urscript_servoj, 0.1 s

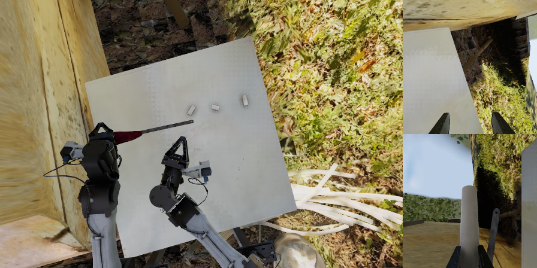R joints 36 109 90 16 63 87, 499 -54 346, 89 -46 -2, -6 -8 -99, 17. L joints -9 124 139 -49 -19 -82, 583 194 334, 82 20 -53, 57 -22 79, 44. Camera 396 -93 1056, 15 -3 -99, -20 -98 0
servoj([0.6281, 1.9012, 1.5731, 0.2826, 1.0988, 1.5106]) # right
rq_move(207) # right
servoj([-0.1614, 2.1626, 2.4205, -0.8536, -0.3398, -1.4334]) # left
rq_move(134) # left

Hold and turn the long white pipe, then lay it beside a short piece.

servoj([0.5577, 2.0514, 1.7430, -0.0233, 1.0324, 1.3203]) # right
rq_move(255) # right
servoj([-0.1776, 2.2357, 2.4327, -1.0133, -0.4364, -1.3096]) # left
rq_move(255) # left
